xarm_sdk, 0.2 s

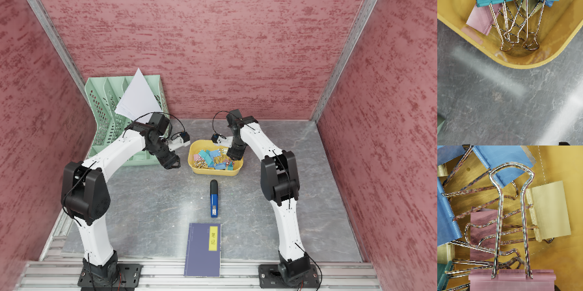R 466 -137 75, 19 8 -98, 93 -34 15, 48. L 395 118 125, 16 -31 -94, -83 -56 4, 60. Camera -117 -64 886, 61 0 -79, 0 -100 0
right.set_servo_cartesian([466.1, -137.0, 74.8, 171.2, -7.8, 71.2])
right.set_gripper_position(444)
left.set_servo_cartesian([394.8, 118.0, 124.6, 177.3, -20.4, -55.1])
left.set_gripper_position(550)

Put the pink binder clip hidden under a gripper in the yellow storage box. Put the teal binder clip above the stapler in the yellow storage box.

right.set_servo_cartesian([470.5, -132.0, 53.8, 169.5, -7.4, 73.4])
right.set_gripper_position(304)
left.set_servo_cartesian([376.9, 148.7, 143.0, 178.8, -21.3, -54.6])
left.set_gripper_position(551)
